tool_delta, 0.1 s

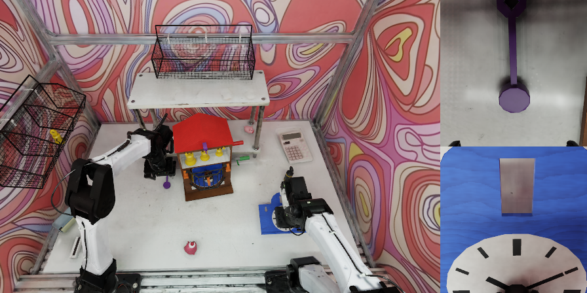R 227 796 314, -1 96 29, 100 -1 4, 15. L -232 797 489, 0 100 1, 100 0 9, 65. Camera 873, 0 78 63, 100 1 0

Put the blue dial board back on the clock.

R534463498494536487485 L500500500500500500501
